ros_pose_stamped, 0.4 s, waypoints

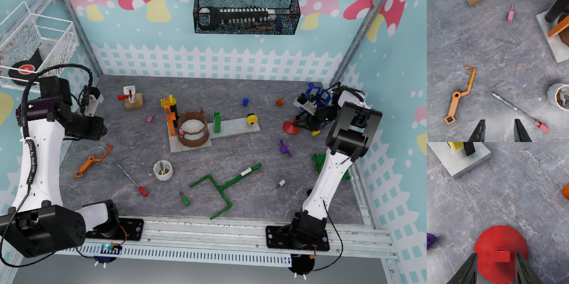R 454 -355 52, 24 66 -71, 92 -38 -4, 36. L 238 337 228, 48 -7 -88, -14 -99 1, 27. Camera -198 -32 845, 56 2 -83, 5 -100 1
right_pose: {position: {x: 0.4536, y: -0.3551, z: 0.0523}, orientation: {x: -0.773, y: -0.508, z: -0.306, w: 0.227}}
right_gripper: {position: 0.0364}
left_pose: {position: {x: 0.2376, y: 0.3367, z: 0.2284}, orientation: {x: 0.966, y: -0.065, z: 0.249, w: 0.021}}
left_gripper: {position: 0.0273}

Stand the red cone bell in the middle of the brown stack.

right_pose: {position: {x: 0.4580, y: -0.3517, z: 0.0571}, orientation: {x: -0.772, y: -0.511, z: -0.314, w: 0.211}}
right_gripper: {position: 0.0362}
left_pose: {position: {x: 0.2375, y: 0.3367, z: 0.2285}, orientation: {x: 0.966, y: -0.065, z: 0.249, w: 0.021}}
left_gripper: {position: 0.0282}
